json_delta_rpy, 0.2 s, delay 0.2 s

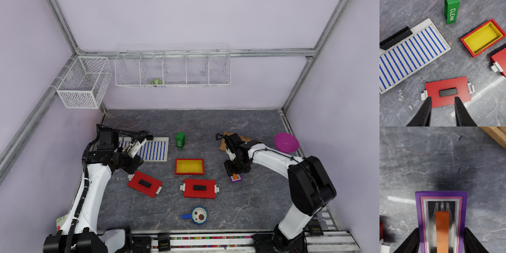R 297 -165 46, 13 2 -99, 21 -98 1, 52. L 286 263 187, 47 -33 -82, -58 -81 -1, 30. Camera -118 63 894, 64 -2 -77, -2 -100 1

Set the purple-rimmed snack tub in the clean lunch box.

{"right": {"position": {"x": 7.5, "y": 36.3, "z": 1.5}, "rotation": {"roll": 0.0, "pitch": 0.2, "yaw": 14.1}, "grip": 0.44}}
